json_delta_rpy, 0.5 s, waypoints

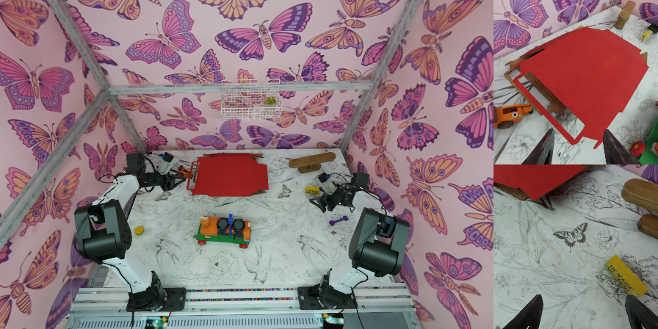R 367 -326 113, 53 55 -65, 71 -70 -1, 79. L 434 263 170, 48 -70 -52, -76 -64 16, 48. Camera -107 -27 906, 63 0 -77, -1 -100 -1

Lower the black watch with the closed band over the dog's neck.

{"right": {"position": {"x": 38.5, "y": -165.5, "z": -35.4}, "rotation": {"roll": -20.0, "pitch": 9.4, "yaw": -20.7}, "grip": 0.86}, "left": {"position": {"x": 73.5, "y": 83.7, "z": -109.8}, "rotation": {"roll": -4.6, "pitch": 5.9, "yaw": 21.6}, "grip": 0.53}}
